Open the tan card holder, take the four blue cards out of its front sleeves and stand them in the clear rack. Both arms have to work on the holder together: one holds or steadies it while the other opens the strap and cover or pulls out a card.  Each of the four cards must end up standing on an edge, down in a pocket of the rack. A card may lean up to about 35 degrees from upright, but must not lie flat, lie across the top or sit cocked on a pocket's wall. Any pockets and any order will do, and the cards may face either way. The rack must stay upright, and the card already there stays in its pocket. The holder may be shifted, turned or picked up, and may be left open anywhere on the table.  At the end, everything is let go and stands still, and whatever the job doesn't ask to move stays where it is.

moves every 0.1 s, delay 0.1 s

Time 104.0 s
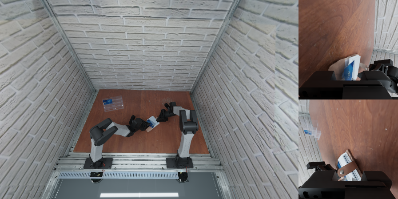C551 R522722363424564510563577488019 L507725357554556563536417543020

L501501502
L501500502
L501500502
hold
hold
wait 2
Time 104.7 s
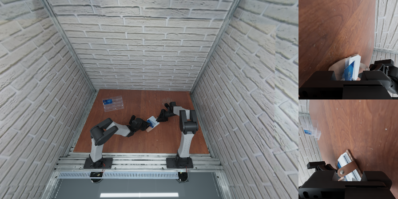C551 R522722363424564510563577488019 L507725357554557563537418543020

L500498501500500499495
L500496501501500499495
L500496501501499499493
L501495502501499498495
L501495501501500498495
L501494501501500498495
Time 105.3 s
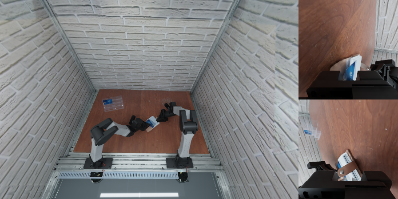C551 R522722363424564510563577488019 L507726357553557562537418544007

L501494501501500498495
L501494502501499498495
L499493499501500498506
L497491496
L494489493
L491487490
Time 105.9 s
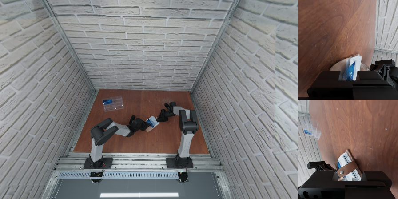C551 R522722363424564510563577488019 L507726357553557562537418543007

L488484486
L486483484502500498500
L486480482502501497500
L487477482503501497506
L488472483503501495500
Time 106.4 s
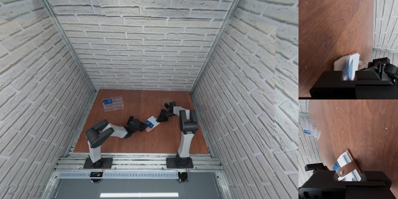C551 R522722363424565509563576488018 L503720353555555563535416542001

L488472483504501495500
L490479486503501496500
R502493499502501501500 L494488490
R503487498504501501500 L497495493
R503486498504501501500 L497498493
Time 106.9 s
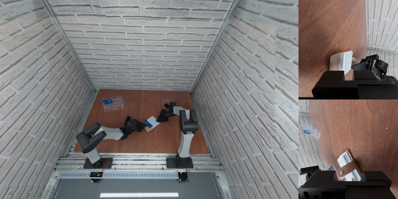C551 R522722363424565510564576488018 L500713350557550565532414539000

R506484496504502501500 L497499493
R507481497504503503500 L497499494
R507481497503503504500 L498498495
R505479499503503505500 L500495497
R503478500503503506500 L502494498
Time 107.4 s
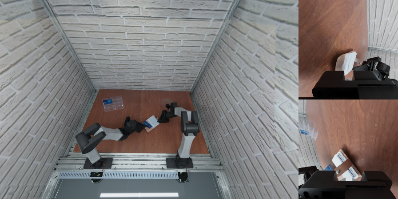C551 R526722361428568512567573487018 L499714349556551565533414539000

R504477501504504506500 L502497499
R504476501504504507500 L501500498
R500470502505503510500 L501502498
R495466506506502511500 L501502498
R491465507507501512500 L501502498
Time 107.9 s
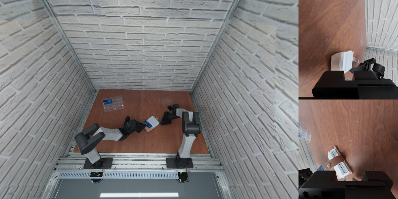C551 R531725359433573513571569483019 L499713349557550565532413538000

R489466507507500512500 L500502499
R488466507506500512500
R488466507506500513500
R488466507506500513500
R488468507506500513500
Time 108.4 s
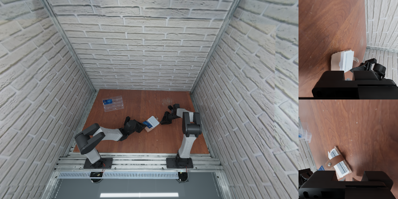C551 R531723359433572515571569484019 L499713349557550565532413538000

R488474505504500512500
R489482503502500511500
R490488502501500509500
R493491502501499507500
R495494503501499505500
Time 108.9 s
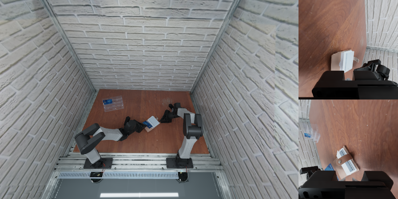C551 R529718360427566517565575485019 L499713349557550565532413538000

R497496503502499503500
R499498503
R500500504
R501501503
R501501503
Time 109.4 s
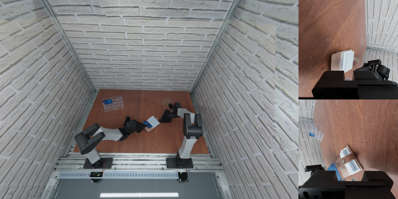C551 R528716360425564517562577486019 L499713349557550565532413538000

R501501502
R501501502
R501501502
R501501502
hold
R501502500
R501502499
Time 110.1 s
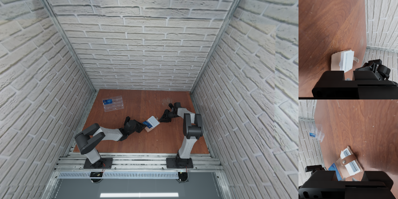C551 R528716361425564518562577487019 L499713349557550565532413538000

R501502499
R500502499
R503507500497501499500 L491494506496495502500
R506512501496503499500 L481488511492490502500
R507515501495503500500 L472481516488487503500
R506517500494502500500 L468472523488484503500
R502516499494501500500 L466470527487483503500
R499513499495500500500 L465475525486483504500
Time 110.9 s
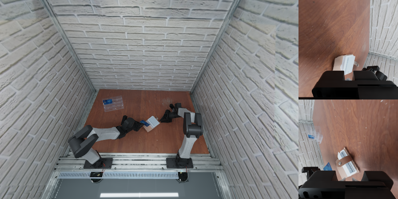C551 R530720361425564517562577483019 L492707354548558566527419552000

R498509499497499499500 L461483522484483506500
R498506499 L458488520483483506500
R498505498 L456489520483484506500
R499506497 L455488520484484505500
R499506497497500500500 L455488520486485505500
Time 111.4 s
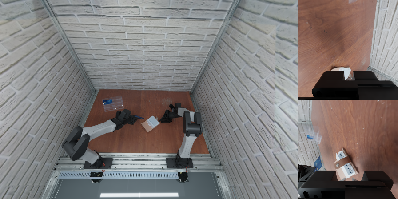C551 R530720362425564517562577482019 L477703364531571563517431570000

R499506497497500500500 L456489518487487504500
R499505497 L465493513488490503500
R499503498 L465495512489491503500
R500502498 L464498513488492503500
L460499516488492503500
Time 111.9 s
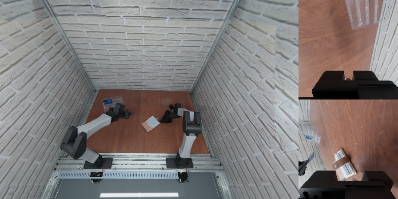C551 R530721361425565516562576481019 L462699372519579558507440579000

L457499518488492503500
L458499516489493504500
L459498515489494504500
L472499509491497503500
L471499510491496503500
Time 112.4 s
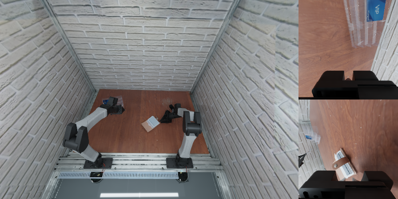C551 R530722361425565516562576481019 L447699380511585552497448585000

L470499511490496503500
L466498516490495503500
L461497521489492504500
L462497521487491504500
L473498513488494504500
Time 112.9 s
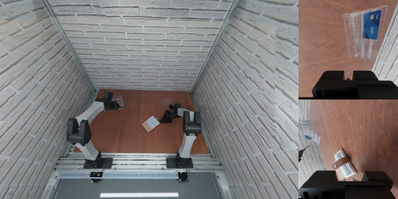C551 R530722361425565516562576481019 L434698390504590543487457590000

L479501511488493504500
L483503510487492504500
L485509514488492504500
L484514514490492504500
L483516508491493505500
